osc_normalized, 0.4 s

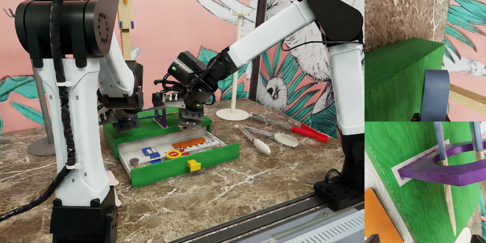R 380 -22 111, 71 2 -70, 68 -29 68, 78. L 433 164 113, 86 3 -52, 51 9 85, 19. Camera -320 291 410, 84 -37 -38, -40 -91 0

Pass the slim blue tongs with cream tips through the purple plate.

[0.016, 0.036, 0.058, -0.306, -0.200, 0.209, -0.66, 0.000, 0.000, 0.000, 0.000, 0.000, 0.000, 1.00]
